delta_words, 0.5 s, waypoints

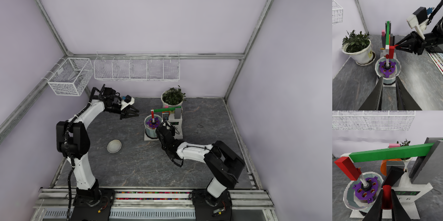R -5 706 501, -7 25 97, 100 1 7, 17. L -173 663 539, 92 39 5, 5 1 -100, 24. Camera 886, 0 77 64, 100 0 0

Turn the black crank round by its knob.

R left 31 up 38 tipaway 3 ccw 1 tipleft 5 close 4 L right 0
